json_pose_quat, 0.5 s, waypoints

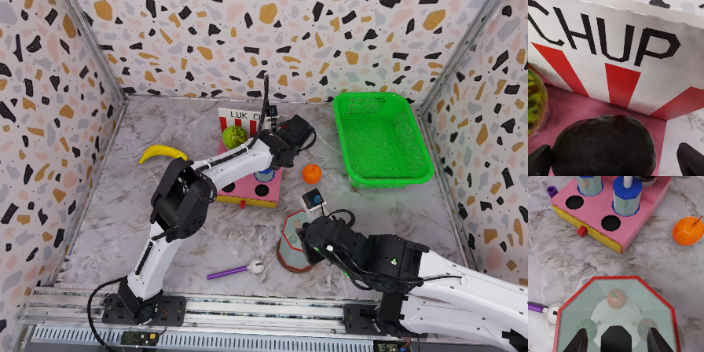R 166 -90 186, 62 35 -70, 49 -87 0, 44. L 465 3 116, 72 16 -68, 23 -97 1, 94. Camera -102 14 843, 53 0 -85, 4 -100 2
{"right": {"position": [0.166, -0.090, 0.186], "rotation": [0.098, -0.892, -0.234, -0.373], "gripper": 0.044}, "left": {"position": [0.465, 0.003, 0.116], "rotation": [0.042, -0.910, -0.106, -0.399], "gripper": 0.094}}

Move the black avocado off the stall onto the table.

{"right": {"position": [0.166, -0.088, 0.178], "rotation": [0.098, -0.893, -0.242, -0.366]}, "left": {"position": [0.470, 0.009, 0.101], "rotation": [0.050, -0.913, -0.102, -0.392]}}
